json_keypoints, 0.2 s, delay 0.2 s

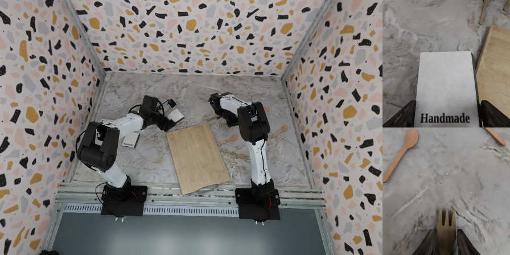R 397 -258 20, 11 -68 -72, -99 -15 0, 28. L 360 117 84, 44 -52 -73, -76 -65 1, 71. Camera -190 14 960, 50 -1 -87, 2 -100 2
{"right": {"points": [384.6, -176.2, 106.8, 421.1, -254.7, 20.3, 373.5, -262.1, 20.2]}, "left": {"points": [307.2, 180.2, 172.1, 324.6, 87.9, 84.5, 394.5, 147.0, 84.0]}}

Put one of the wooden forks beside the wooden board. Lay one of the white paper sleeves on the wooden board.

{"right": {"points": [378.8, -173.3, 112.3, 421.9, -250.5, 25.0, 358.2, -260.4, 26.0]}, "left": {"points": [295.4, 129.2, 167.1, 261.5, 41.7, 81.9, 342.7, 49.2, 81.0]}}
